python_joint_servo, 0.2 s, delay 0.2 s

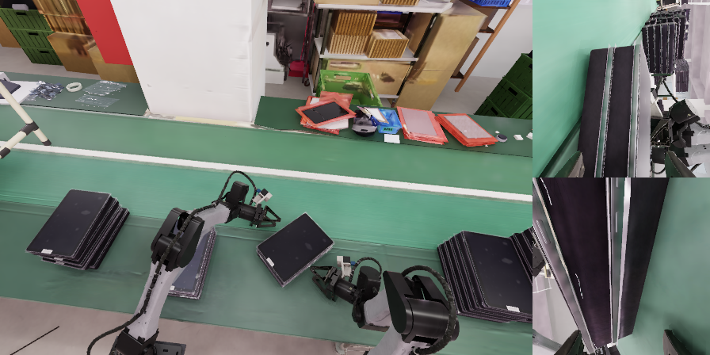R joints -2 106 13 57 -56 60, 281 -180 32, 48 81 -33, -18 -28 -94, 61. L joints -21 142 99 -3 68 -35, 453 -28 69, -9 -96 -27, -22 -24 94, 61. Camera -42 -14 890, 66 4 -75, 10 -99 3
right.servo_j([-0.037, 1.849, 0.229, 0.988, -0.974, 1.041])
right.gripper.move(0.061)
left.servo_j([-0.361, 2.471, 1.730, -0.060, 1.194, -0.608])
left.gripper.move(0.061)

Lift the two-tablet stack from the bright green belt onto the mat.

right.servo_j([-0.041, 1.820, 0.222, 1.047, -0.957, 1.038])
right.gripper.move(0.062)
left.servo_j([-0.362, 2.515, 1.737, -0.091, 1.231, -0.600])
left.gripper.move(0.062)
